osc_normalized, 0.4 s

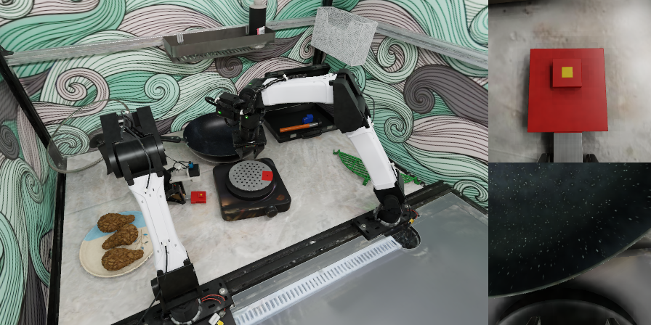R 354 -19 97, 17 -4 -99, -28 -96 -1, 40. L 339 222 16, -14 -45 -88, -95 30 0, 22. Camera -291 292 665, 70 -32 -64, -42 -91 -1

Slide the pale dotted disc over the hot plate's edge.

[0.001, 0.001, -0.003, -0.007, 0.006, 0.003, 0.13, 0.000, 0.000, 0.000, 0.000, 0.000, 0.000, 1.00]
